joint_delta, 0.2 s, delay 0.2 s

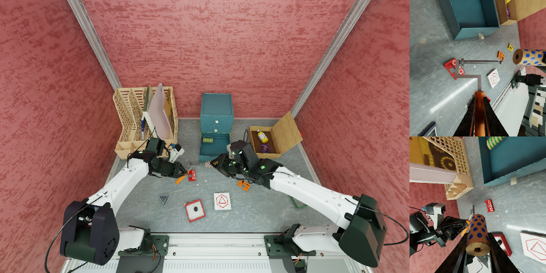R joints 43 83 62 -19 -13 69, 281 8 186, 39 66 -64, -16 -64 -75, 31. L joints -10 81 56 -47 41 1, 267 149 136, 12 -68 -72, -35 -71 61, 16. Camera -47 59 799, 63 -1 -78, 0 -100 1

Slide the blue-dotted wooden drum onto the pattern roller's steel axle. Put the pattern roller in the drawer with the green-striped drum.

R513511493542491513469 L501501501505502504484
